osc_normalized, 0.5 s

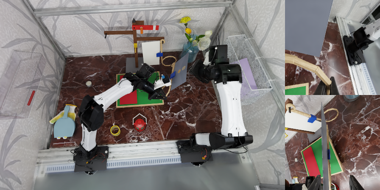R 306 -271 342, 59 20 -78, -39 -78 -50, 44. L 238 -137 208, -33 -79 -51, -92 15 37, 8. Camera -135 4 987, 45 -2 -89, -7 -100 -1

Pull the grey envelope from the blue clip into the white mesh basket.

[0.003, -0.003, 0.006, -0.004, -0.010, 0.001, 0.06, 0.000, -0.008, 0.006, 0.006, 0.002, -0.007, 1.00]
